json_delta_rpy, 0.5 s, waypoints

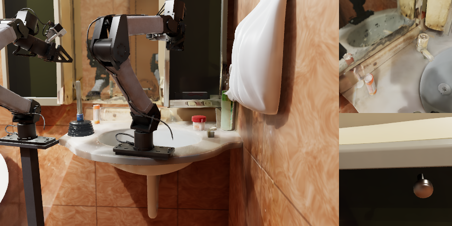R 331 -262 380, 97 15 -17, 18 -4 98, 56. L 166 155 306, 76 -49 -42, -54 -84 -1, 59. Camera -885 -560 331, 95 26 -20, 26 -96 0

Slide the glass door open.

{"right": {"position": {"x": -5.6, "y": 4.4, "z": 30.1}, "rotation": {"roll": -2.5, "pitch": -5.0, "yaw": 1.4}}, "left": {"position": {"x": 0.9, "y": 2.2, "z": -1.7}, "rotation": {"roll": 0.2, "pitch": 0.3, "yaw": 0.7}, "grip": 0.65}}
